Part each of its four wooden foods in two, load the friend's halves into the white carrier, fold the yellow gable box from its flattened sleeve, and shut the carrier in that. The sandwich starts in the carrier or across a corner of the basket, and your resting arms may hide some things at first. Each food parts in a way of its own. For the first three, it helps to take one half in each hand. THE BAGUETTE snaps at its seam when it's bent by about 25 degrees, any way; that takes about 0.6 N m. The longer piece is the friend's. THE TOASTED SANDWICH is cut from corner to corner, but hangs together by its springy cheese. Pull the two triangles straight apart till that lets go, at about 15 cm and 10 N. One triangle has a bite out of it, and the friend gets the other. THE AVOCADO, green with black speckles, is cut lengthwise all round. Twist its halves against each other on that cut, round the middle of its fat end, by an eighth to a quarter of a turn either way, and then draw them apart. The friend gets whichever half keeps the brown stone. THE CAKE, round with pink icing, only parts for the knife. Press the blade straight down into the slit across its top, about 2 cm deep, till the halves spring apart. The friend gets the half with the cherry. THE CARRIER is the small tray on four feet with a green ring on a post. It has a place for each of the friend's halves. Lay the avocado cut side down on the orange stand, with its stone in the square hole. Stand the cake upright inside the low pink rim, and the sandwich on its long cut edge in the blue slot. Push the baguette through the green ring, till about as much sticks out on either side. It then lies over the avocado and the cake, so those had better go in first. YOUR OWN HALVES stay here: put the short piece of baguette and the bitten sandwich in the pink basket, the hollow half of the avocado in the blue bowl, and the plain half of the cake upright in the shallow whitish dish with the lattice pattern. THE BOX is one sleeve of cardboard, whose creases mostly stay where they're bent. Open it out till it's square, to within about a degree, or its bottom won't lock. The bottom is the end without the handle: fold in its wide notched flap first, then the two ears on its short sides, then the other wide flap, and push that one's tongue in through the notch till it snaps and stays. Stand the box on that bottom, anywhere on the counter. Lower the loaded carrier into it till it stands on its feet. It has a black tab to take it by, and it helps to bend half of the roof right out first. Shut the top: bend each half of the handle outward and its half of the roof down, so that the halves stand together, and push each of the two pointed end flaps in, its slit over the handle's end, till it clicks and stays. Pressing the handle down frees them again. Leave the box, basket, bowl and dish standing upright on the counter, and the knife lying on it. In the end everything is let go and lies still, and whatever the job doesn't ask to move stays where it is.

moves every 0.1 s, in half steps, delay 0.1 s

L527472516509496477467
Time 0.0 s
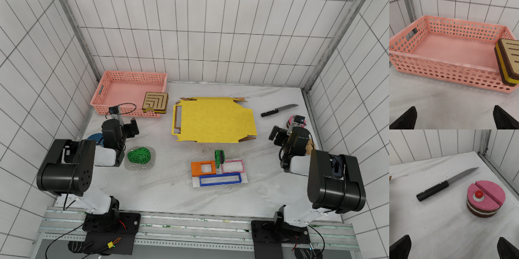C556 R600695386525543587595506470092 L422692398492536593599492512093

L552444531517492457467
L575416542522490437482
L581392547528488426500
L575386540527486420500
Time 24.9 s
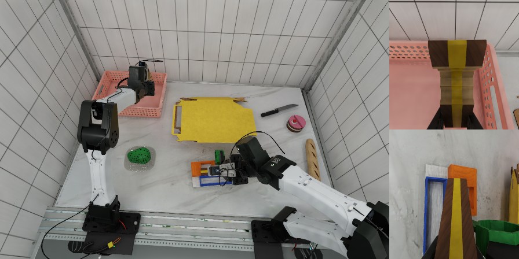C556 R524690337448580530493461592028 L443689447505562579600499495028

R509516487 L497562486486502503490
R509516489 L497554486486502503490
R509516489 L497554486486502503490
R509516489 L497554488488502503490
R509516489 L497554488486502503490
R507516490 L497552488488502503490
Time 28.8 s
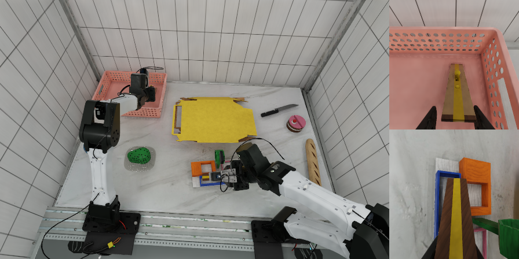C556 R526695333449581528493463593028 L443695445505560580600499495045

L491434378471538512500
L492468362457554515500
L492504342447568513500
L497528324440576510500
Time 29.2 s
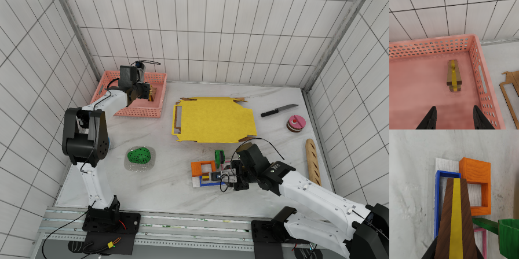C556 R526695333449581528493463593028 L442678432513565575598504480045

L510532309444582505540
L522522302452586499540
L528518300464590496529
L530514300471594492508
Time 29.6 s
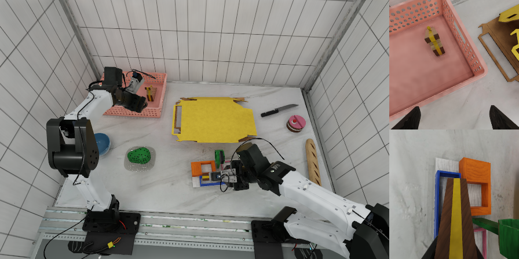C556 R526695333449581528493463593028 L440680410531580552586501448086

L532516306483596489500
L537516311491598485500
L541514319501596480500
L543510325509594475500
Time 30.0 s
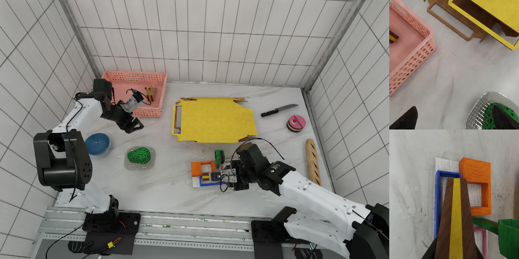C556 R526695333449581528493463593028 L441683385548582530557497418091

L543512347514582471500
L540514367516572469500
L534520408510550473500
L528522438505532478500
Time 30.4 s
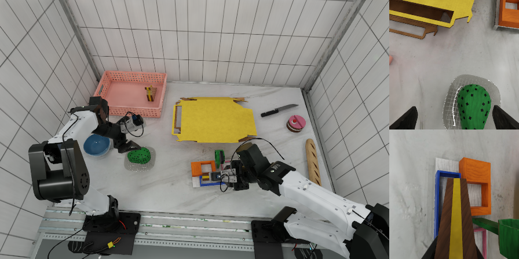C556 R526695333449581528493463593028 L444687367562577516523501403091

L524510460501518482500
L518500471497510484500
L517494475495506484500
L517492475491504485500
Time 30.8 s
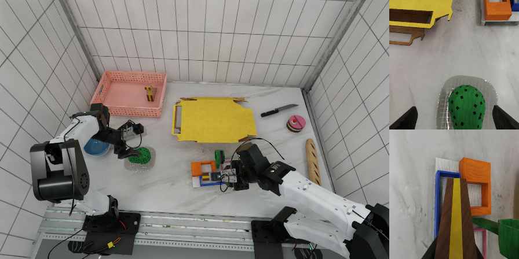C556 R526695333449581528493463593028 L445690364565575513514506401091

L516492473489502485500
L514494471489502485500
L514494471487502485500
L514494471487502485500
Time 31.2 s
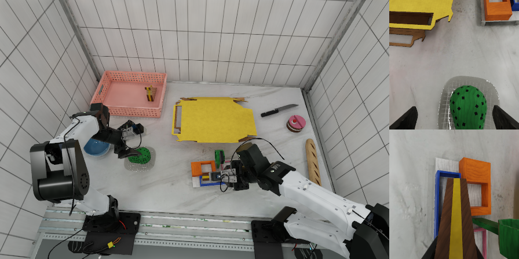C556 R526695333449581528493463593028 L445690364565574514513507401091

L514494471487500485500
L514494471487500485500
L514494469487500485500
L514494469487500485500
L514494469487500485500
L514494471487500487500
L516494471487500487500
L514492473487502487500
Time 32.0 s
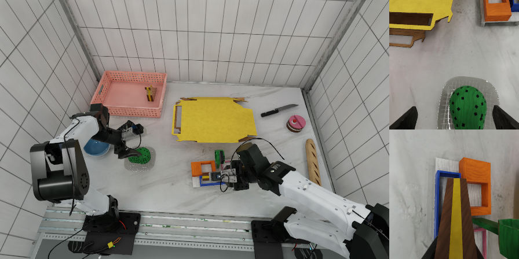C556 R526695333449581528493463593028 L445690364566574514513507401091

L512492473487502489500
L512492473487502489500
L511494475487500491500
L511494477489500491500
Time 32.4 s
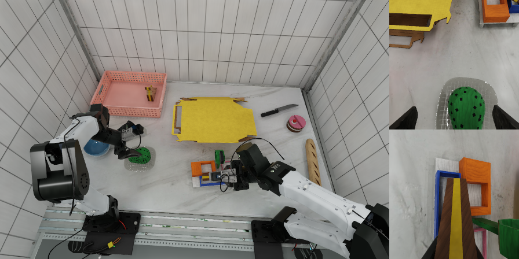C556 R526695333449581528493463593028 L446690363567573513513506401091

L511494477489500491500
L511494477489500491500
L511494477489500491500
L511494477489500491500
L511494477489500491500
L507496484492500492500
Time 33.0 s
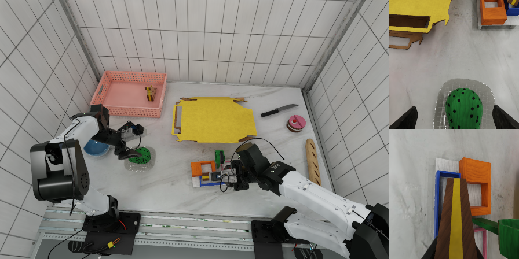C556 R526695333449581528493463593028 L446690362568572512513504401091

L503496490496500496500
L502496494
L502498494
L502498496
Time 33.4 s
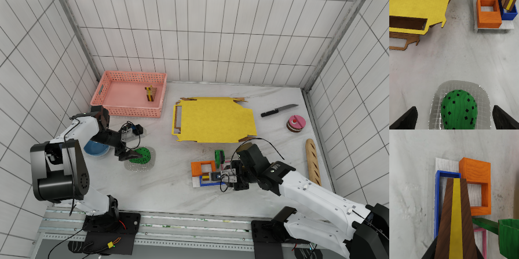C556 R526695333449581528493463593028 L447689361569571510513501401091

R500504496 L502514494
R500506492 L502532494
R501508488 L500546496
R503514486 L498552504
R505516484 L499554510
